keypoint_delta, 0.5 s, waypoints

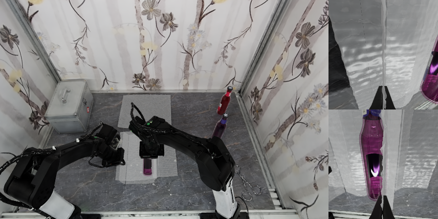R -50 788 365, -6 100 1, 100 6 4, 2. L -192 862 367, 42 91 2, 91 -42 5, 3. Camera 891, 1 78 63, 100 -1 0

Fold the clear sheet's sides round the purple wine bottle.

R466521498468502494557501496 L465525494554457497568463498
